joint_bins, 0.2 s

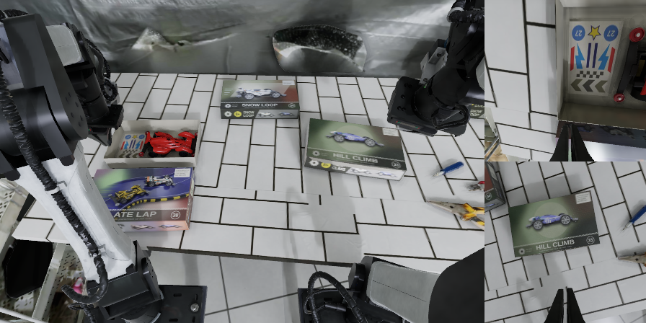R joints -18 66 68 -64 -3 4, 260 -264 209, 46 -8 -88, -33 -94 -9, 4. L joints 23 108 85 -62 -6 20, 336 347 80, 4 12 -99, 6 -99 -12, 3. Camera -107 3 549, 63 3 -77, 3 -100 -2

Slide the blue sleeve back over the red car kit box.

150 120 117 131 130 139 9 138 117 113 136 140 138 10
